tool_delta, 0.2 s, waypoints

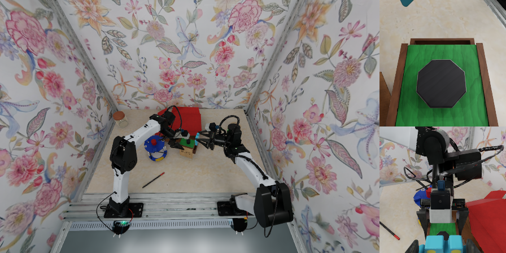R 52 618 426, -94 13 31, 32 0 95, 46. L -34 742 454, 72 65 -23, -32 1 -95, 66. Camera 881, 0 78 63, 100 0 0

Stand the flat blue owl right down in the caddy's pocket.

R488501502501504499495 L510502492500504500489
